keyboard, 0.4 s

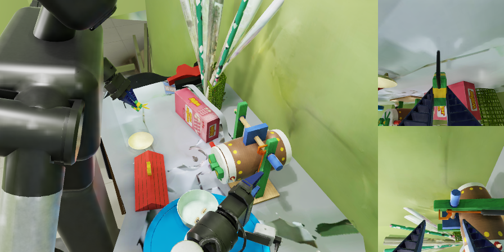R 176 607 469, 70 0 71, 0 100 0, 56. L -227 788 1021, 58 80 -15, 27 -1 96, 18. Camera 851, 0 67 75, 100 0 0

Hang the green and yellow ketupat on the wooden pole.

L> r13 x12
